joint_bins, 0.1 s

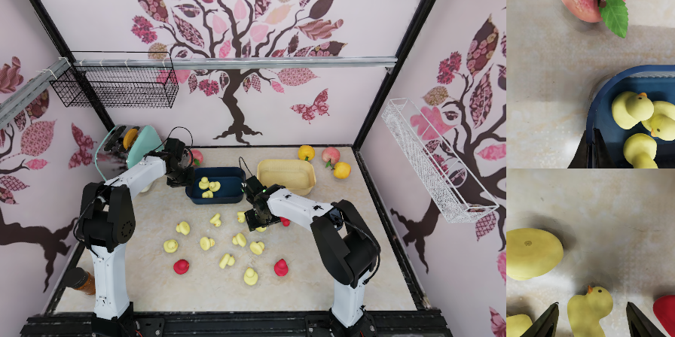R joints 35 110 74 -43 3 16, 325 -86 31, 20 7 -98, 32 -95 0, 68. L joints -11 127 102 -44 3 -12, 501 205 51, 34 -10 -93, 2 -99 12, 6. Camera -64 -53 796, 65 -1 -76, -2 -100 0

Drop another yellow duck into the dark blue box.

128 128 128 128 128 128 184 128 128 128 128 128 128 0
